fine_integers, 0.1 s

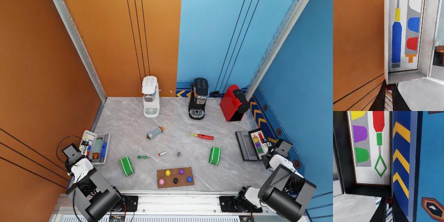R 202 -540 59, 26 -56 -79, -4 -82 57, 11. L 175 561 69, 24 61 -75, 7 -79 -61, 12. Camera -123 59 877, 64 1 -76, 1 -100 0
20243,-53994,5907,25069,593,3455,1104,17473,56109,6908,-24535,117,-3323,1163

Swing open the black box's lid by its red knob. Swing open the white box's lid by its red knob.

19760,-53887,5680,25131,648,3127,0,16990,55082,5832,-25058,298,-3010,0
